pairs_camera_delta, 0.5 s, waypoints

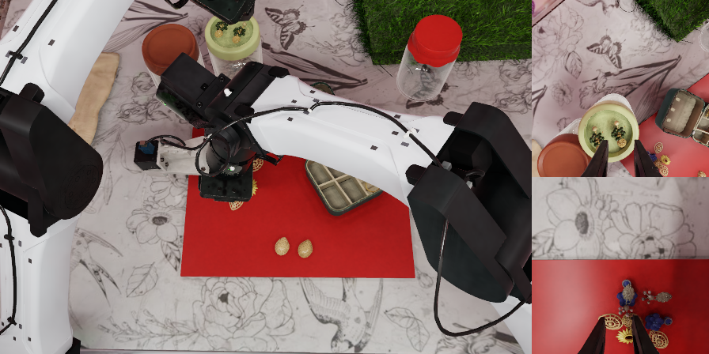R -67 9 729, -23 37 90, 1 -92 38, 25. L -35 -224 674, 29 9 95, 77 57 -28, 24. Camera 720, -6 -39 -92

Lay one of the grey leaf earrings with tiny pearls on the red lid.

R: position x=+2 y=-5 z=+4 rotation rx=+0.3 ry=+0.0 rz=+0.5 grip=-1 | L: position x=+0 y=+0 z=+0 rotation rx=+0.1 ry=-0.1 rz=+0.0 grip=-1
